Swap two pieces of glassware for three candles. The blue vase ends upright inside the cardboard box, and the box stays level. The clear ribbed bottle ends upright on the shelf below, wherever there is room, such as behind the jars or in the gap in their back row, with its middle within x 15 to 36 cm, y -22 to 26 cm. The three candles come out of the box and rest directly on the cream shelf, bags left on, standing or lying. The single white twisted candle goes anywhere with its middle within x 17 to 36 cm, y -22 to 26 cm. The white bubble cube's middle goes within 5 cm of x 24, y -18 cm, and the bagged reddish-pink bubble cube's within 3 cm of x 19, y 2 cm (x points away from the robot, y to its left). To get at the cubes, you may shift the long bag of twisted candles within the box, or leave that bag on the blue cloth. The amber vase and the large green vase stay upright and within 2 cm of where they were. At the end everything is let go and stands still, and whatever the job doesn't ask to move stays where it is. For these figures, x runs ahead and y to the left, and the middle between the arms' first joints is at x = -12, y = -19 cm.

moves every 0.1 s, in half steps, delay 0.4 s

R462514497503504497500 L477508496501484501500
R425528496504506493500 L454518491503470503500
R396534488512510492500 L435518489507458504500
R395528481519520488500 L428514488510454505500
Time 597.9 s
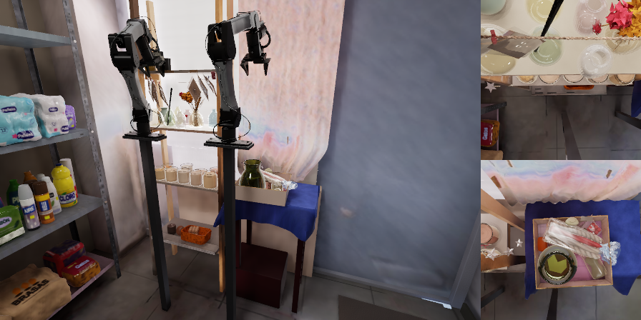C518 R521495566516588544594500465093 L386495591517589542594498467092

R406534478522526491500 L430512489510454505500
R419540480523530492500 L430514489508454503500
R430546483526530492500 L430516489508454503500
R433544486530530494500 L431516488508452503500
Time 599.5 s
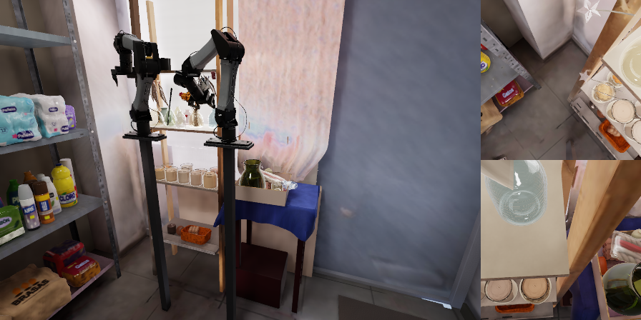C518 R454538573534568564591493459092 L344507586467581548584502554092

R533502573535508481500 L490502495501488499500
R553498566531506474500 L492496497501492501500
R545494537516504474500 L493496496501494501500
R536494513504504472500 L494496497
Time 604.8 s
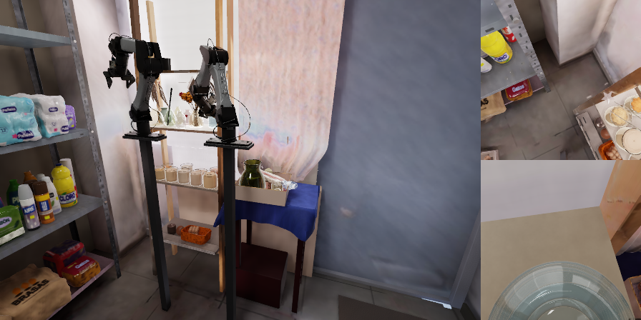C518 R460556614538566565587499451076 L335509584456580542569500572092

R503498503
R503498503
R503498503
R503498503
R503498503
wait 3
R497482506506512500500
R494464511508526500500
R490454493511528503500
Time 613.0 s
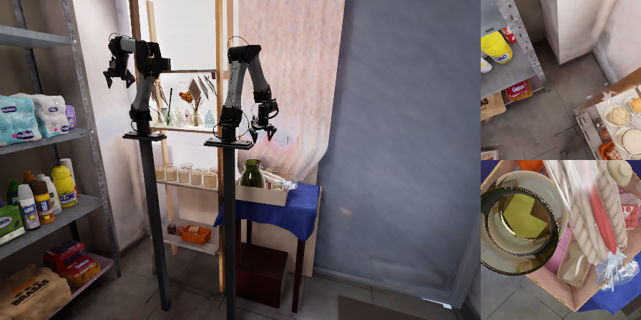C518 R532582564499599514589494545091 L335509584456580542569500572092

R547596530510468505500
R516606526510478505500
R491604519507486504500
R481598515505492506500
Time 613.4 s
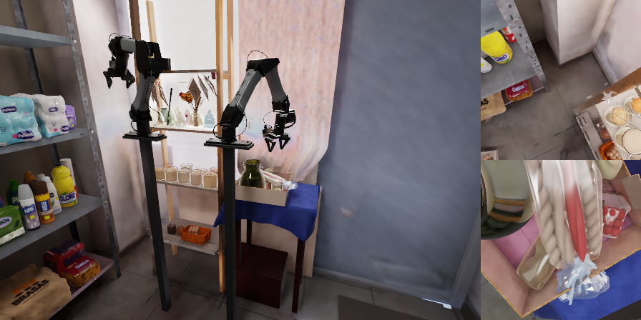C518 R551596567492599510576500564091 L335509584456580542569500572092

R488558517505496506500
R496524520507496504500
R508498526510498502500
R512494527510498499500
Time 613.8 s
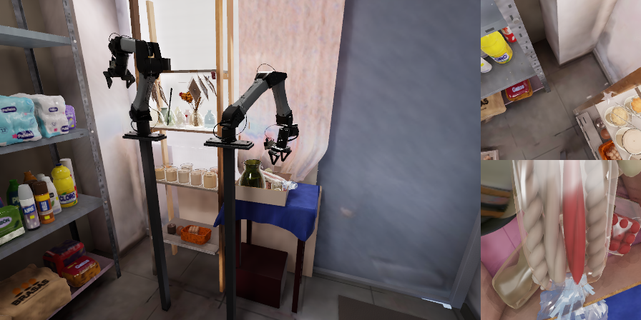C518 R553615568489599508569502572091 L335509584456580542569500572092

R509496524511498500500
R508496523510498502500
R508496523510498502500
R508496523510500502500
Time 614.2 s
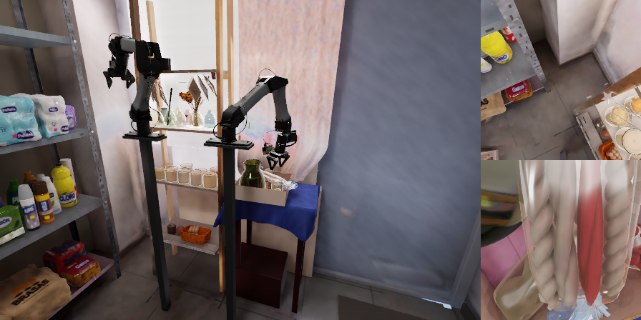C518 R551620567487599506569505573091 L335509584456580542569500572092

R508496523510500502500
R508496523510500502500
R508496523510498502500
R508496523510498502500
R504496519507500502500
R501498513507500502500
R501498513507500502500
R501498513506498503500
R500498511506500503500
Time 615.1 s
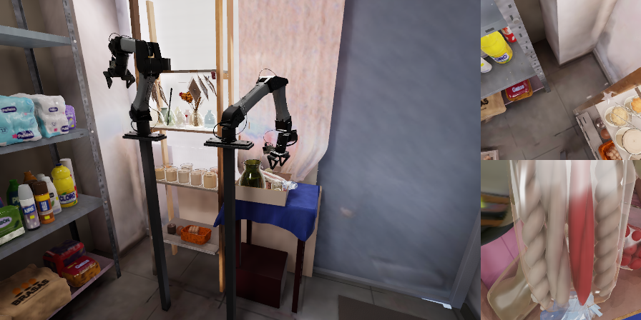C518 R552620568487599508568503573091 L335509584456580542569500572092

R501498513507500502500
R501498513507500502500
R500498511
R500500511
R500500511
R500500508
R500500508
R500500508
R500500506
R503500506
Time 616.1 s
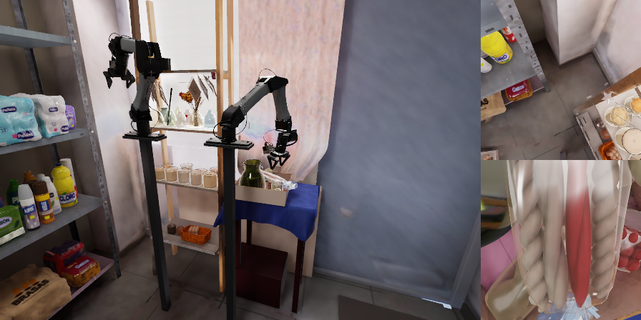C518 R552620569487599509568502573091 L335509584456580542569500572092

R501500504
R501500504
R501500504
R501500504
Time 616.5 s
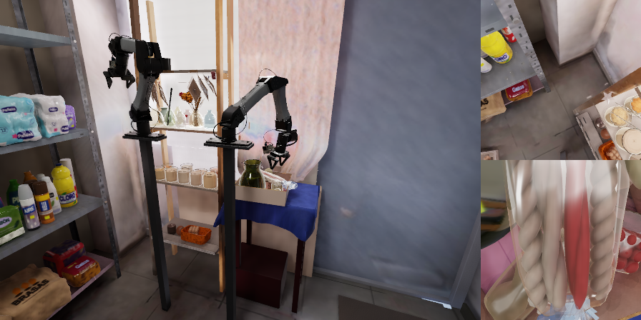C518 R552620569487599510568502573091 L335509584456580542569500572092

R501500504
R501500504
R503500503
hold
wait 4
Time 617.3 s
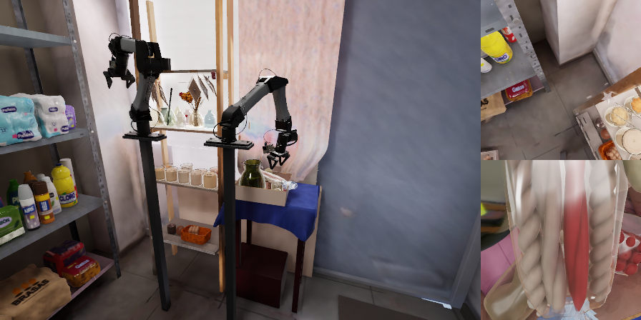C518 R551620570486598511568502573091 L335509584456580542569500572092

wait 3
R499526501497498500500
R501550504
R500568503
R494566500
R496542501
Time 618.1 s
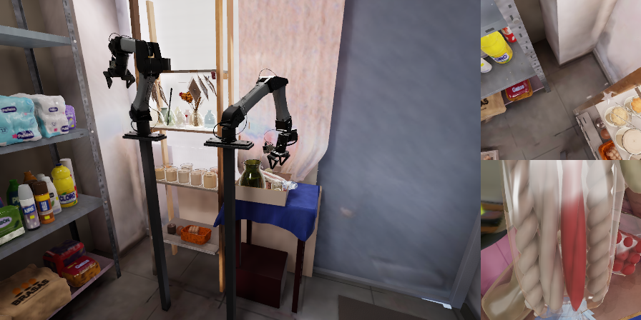C518 R552620570487598511568501573091 L335509584456580542569500572092

R498532504
R501528507
R498522504
R492524500
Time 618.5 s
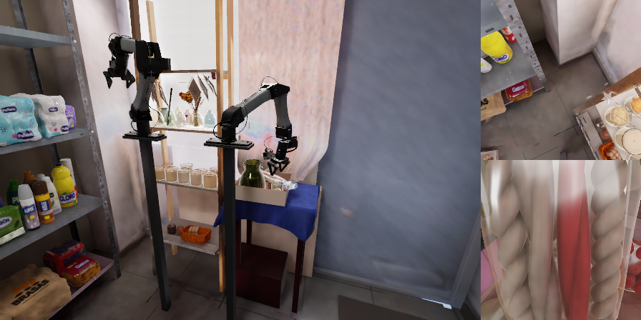C518 R552631570486598510568502573091 L335509584456580542569500572092

R491522503
R494520503
R493518501
R494516503
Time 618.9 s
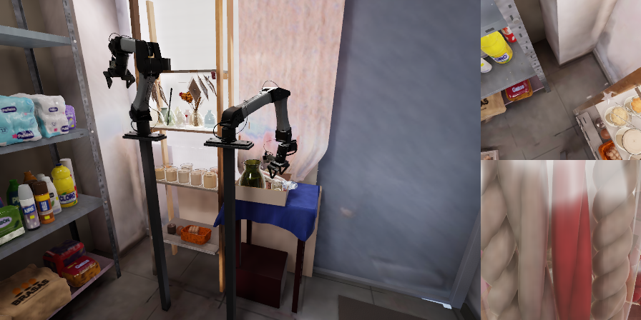C518 R552635571486598511568501573091 L335509584456580542569500572092

R496518504
R494518503
R496510501
R499504501
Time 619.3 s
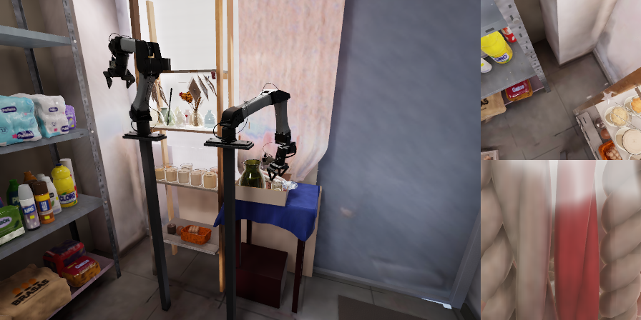C518 R552639571486598511567502574091 L335509584456580542569500572092

R499500501500502500492
R499500501500502500492
R497500503500502500492
hold
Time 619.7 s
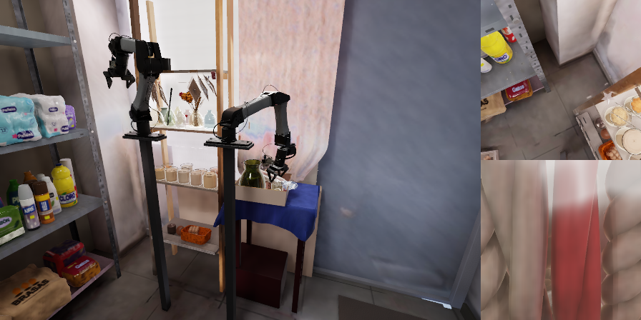C518 R551641572486598511567501574092 L335509584456580542569500572092

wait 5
R500466503
R501430504500502497490
R509396497497506494490
R523366495495508491490
R549368485495522488490
R570380476496534484490
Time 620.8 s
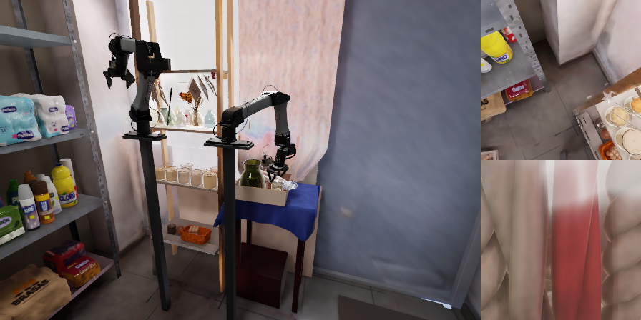C518 R551641572486598511567501574091 L335509584456579542569500572092

R579420465496546487490
R585456451493552490490
R576486440490554495490
R571500442492554497490
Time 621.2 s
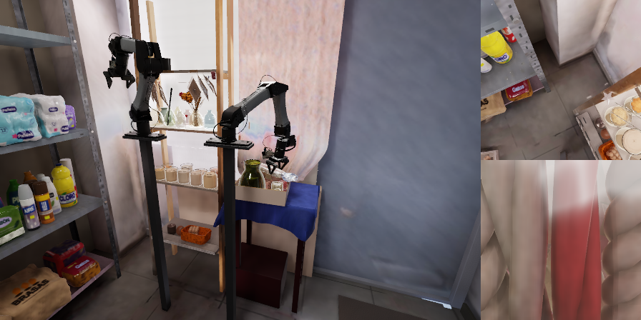C518 R552626570488599508572503570091 L335509584456579542569500572092

R570504443492554497490
R563508439490556498490
R563504439490556498490
R569498442492556497490
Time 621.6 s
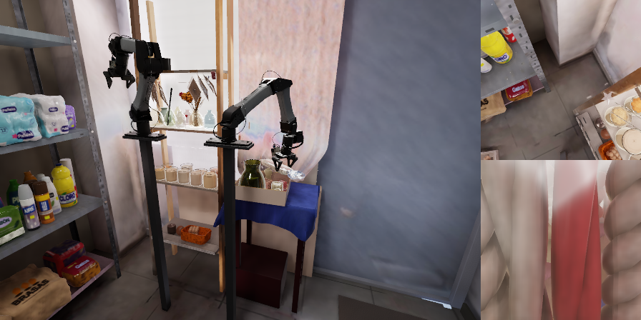C518 R562622564493600507587502549091 L335509584456579542569500572092

R571498442492556497490
R570498440492554497490
R567510440490554495490
R564520440490554495490
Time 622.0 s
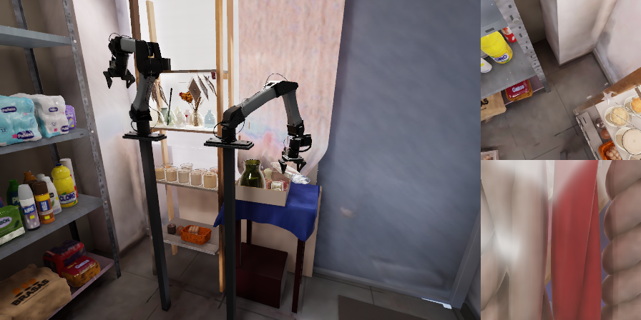C518 R570624556495600505596503526091 L335509584456579542569500572092

R554542447492548497490
R544558453490542498490
R531544466492530500490
R522548477493520498490
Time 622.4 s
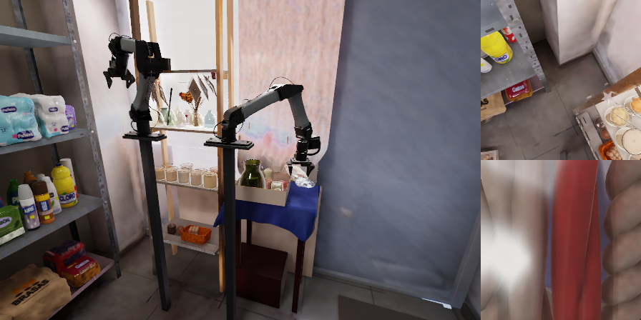C518 R581627548498600503600502495091 L335509584456579542569500572092

R525550485495514494490
R524556491496510496490
R517554492496508496490
R517542495497506497490
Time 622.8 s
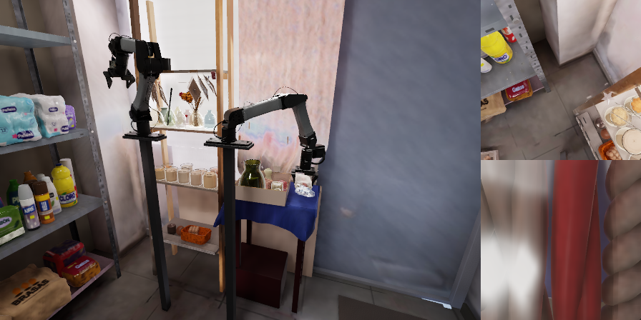C518 R585637543498600500597502477091 L335509584456579542569500572092

R520530498497504497490
R524518499
R523510498
R517508495
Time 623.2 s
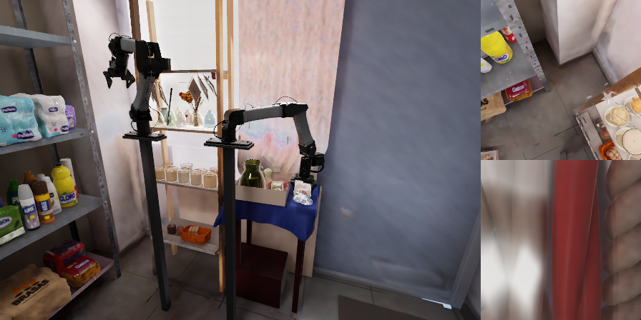C518 R585649543497600499596503471091 L335509584456579542569500572092

R510506493
R505510490
R502512490
R500516492
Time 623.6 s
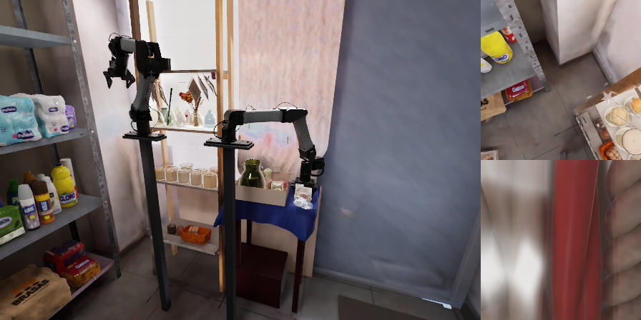C518 R587654544499600500595501469091 L335509584456579542569500572092

R499518490496500501490
R498512489
R496506487
R493506487
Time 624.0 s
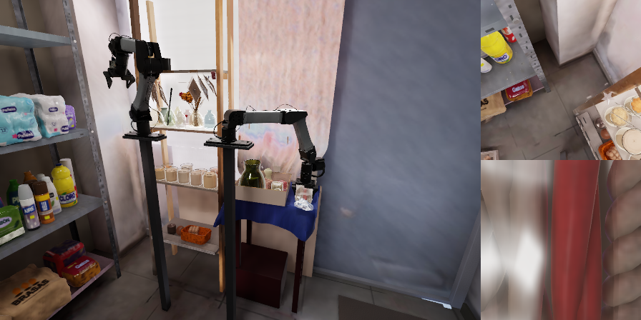C518 R588656544500600501595500469091 L335509584456579542569500572092

R493506487
R493506487
R493506487
R493506487
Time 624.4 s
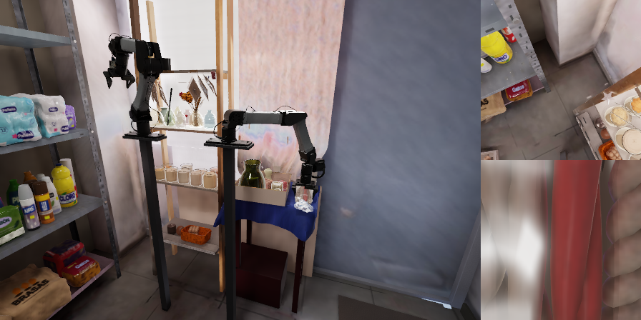C518 R588657544500600501595500469091 L335509584456579542569500572092

R493506487
R493506487
R496504487
R496504490
R496506490
R496506490
R496504490
R496504490
R496504490
R496506490
R496504490
R496504490
R495504491499500501514
R493506490
R493504490
R496502490
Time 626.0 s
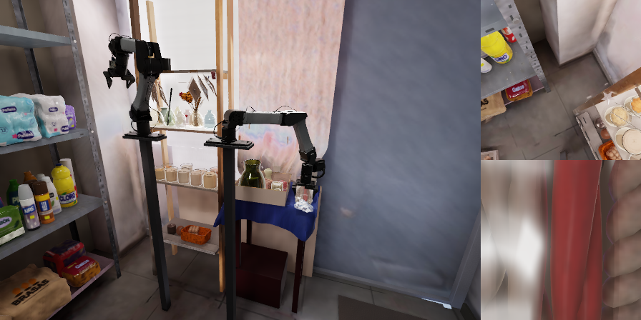C518 R588657544500600501595501469091 L335509584456579542569500572092

R499498493
R506462492499500499500
R514426492497500497500
R512388492
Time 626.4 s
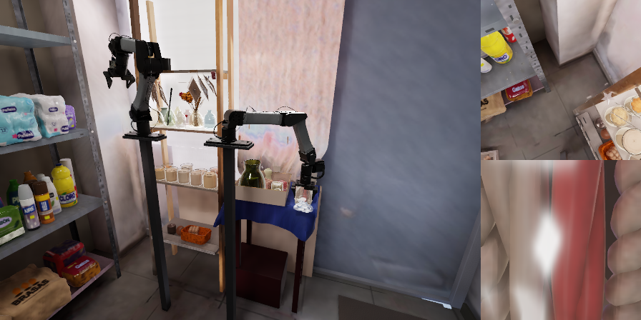C518 R587658544499600500595501469092 L335509584456579542569500572092

R530352502500500492500
R535328511503498489500
R531324512503496489500
R491348514503484486495
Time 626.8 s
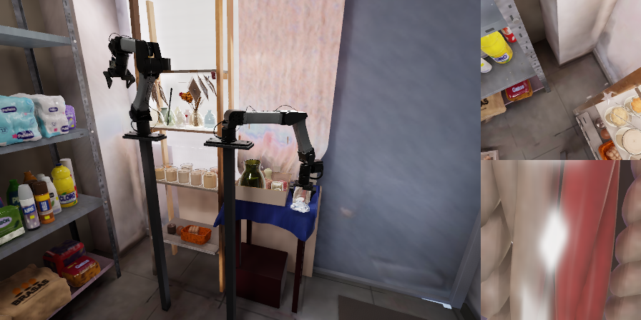C518 R584656542496600498595503469092 L335509584456579542569500572092

R457376518503474483495
R430418519502466485490
R424446519500464486492
R429462512499466487500
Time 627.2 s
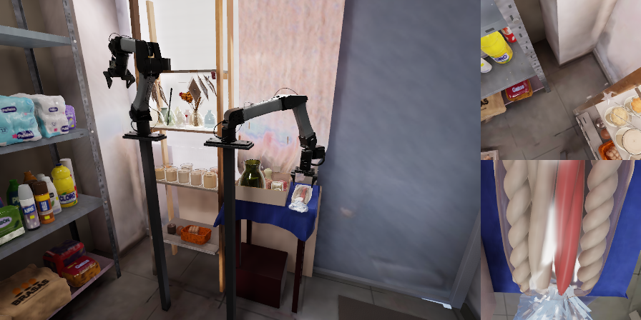C518 R584635542497600498595502469091 L335509584456579542569500572092

R430464507499468487492
R434462512499468484493
R436460513501468483500
R437474512500470486493
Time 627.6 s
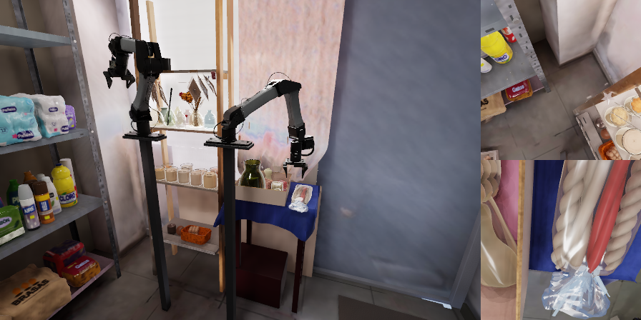C518 R573626545503600500598498481080 L335509584456579542569500572092

R442486508500474489493
R452492504499478490500
R462492503499482493500
R480488502499488493500
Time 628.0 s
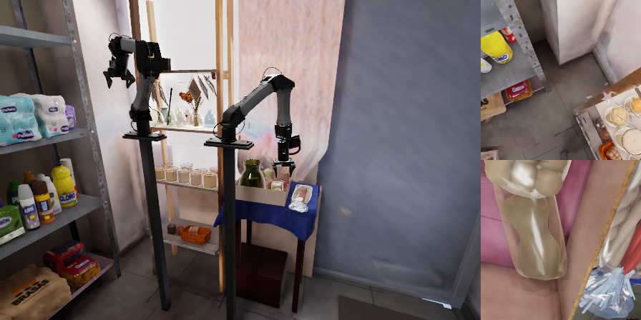C518 R558626546507600501600493497073 L335509584456579542569500572092

R496498501499494496500
R504506499499496496500
R506512500
R507514502
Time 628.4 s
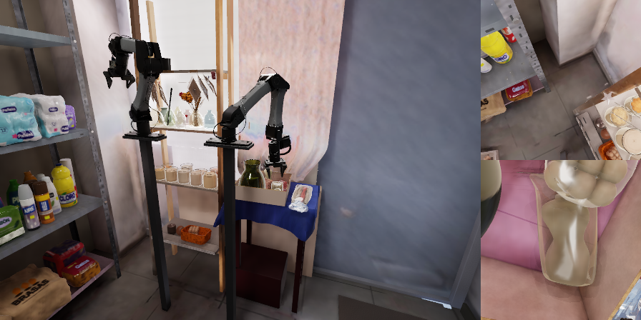C518 R547627547510599502599490509067 L335509584456579542569500572092

R510510505502496496500
R511508506503496494500
R510510505502496496500
R508510503
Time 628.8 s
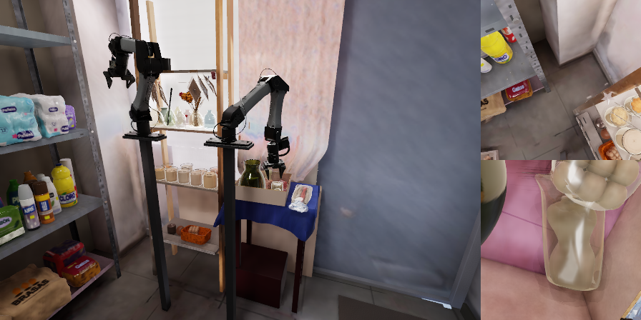C518 R547629547510599502599490510067 L335509584456579542569500572092

R508504503
R510498505
R510494505
R508494503
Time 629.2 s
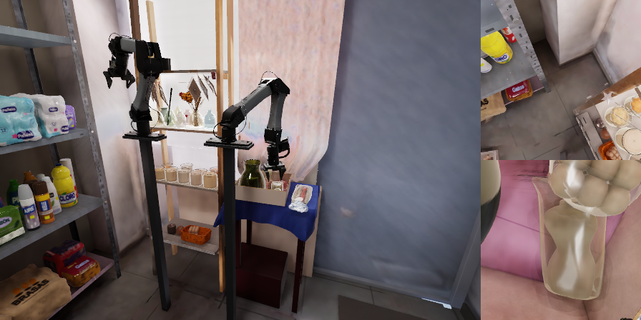C518 R547632548511599502599489510067 L335509584456579542569500572092

R506492503
R506492503
R506492503
R506492503
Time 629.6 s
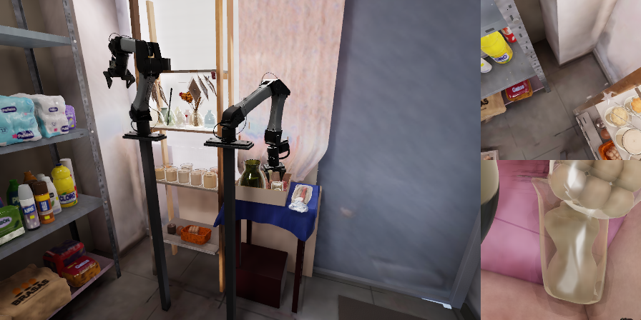C518 R547633548511599502599489510067 L335509584456579542569500572092

R506492503
R506494503
R504494502
R504494502
R503494500
R503494500
R503494500
R503494500
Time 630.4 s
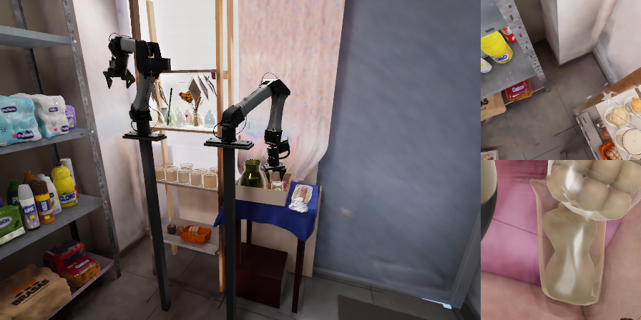C518 R548633548511599502599489511067 L335509584456579542569500572092

R503494500
R503494500
R503494500
R503494500
R504494502
R504494502
R504494504
R506494503
R507494504
R507494504
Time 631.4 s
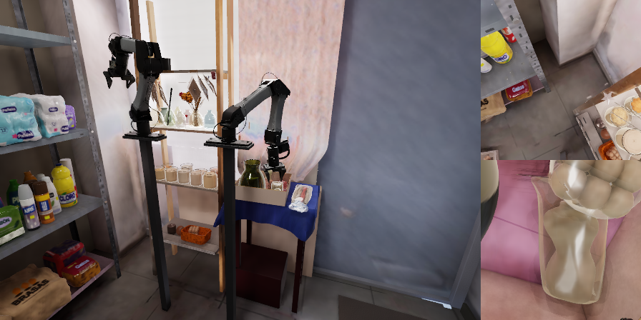C518 R547633548511599502599489511067 L335509584456579542569500572092

R514518503502502493500
R524540502503502489500
R520568495502504490500
R505590482496504496500
R495570477494502500500
R501560480
R510554488
R509548489497504500500
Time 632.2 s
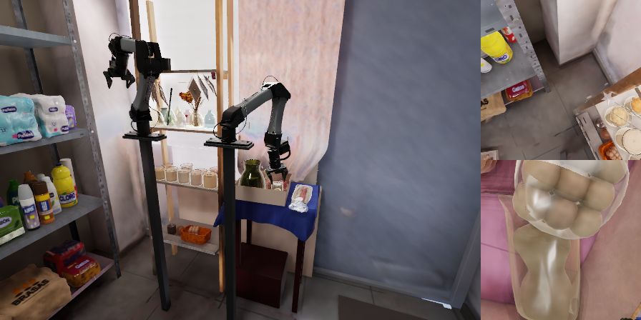C518 R552638550519598506597480511067 L335509584456579542569500572092

R501548483
R498546483
R498542486
R496538484
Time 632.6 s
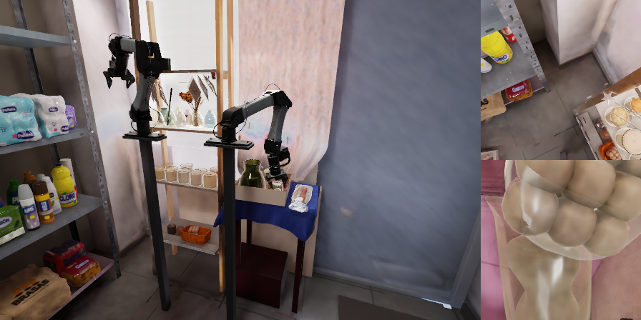C518 R553645550521598505597479511067 L335509584456579542569500572092

R499536484
R499538484
R499538484
R502532485
